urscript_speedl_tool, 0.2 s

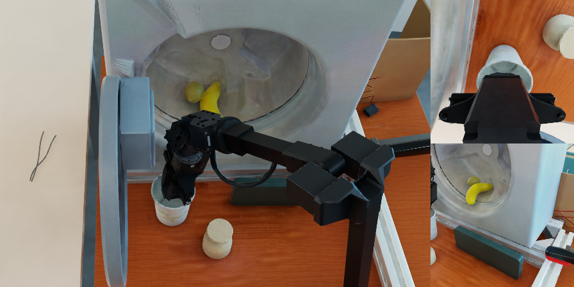R -4 766 459, -19 98 -7, 37 1 -93, 18. Camera 842, 7 81 58, 100 -9 0

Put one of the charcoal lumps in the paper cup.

speedl(in_tool([-0.001, 0.004, 0.024, 0.00, 0.00, 0.00]), a=5)
rq_move(242)
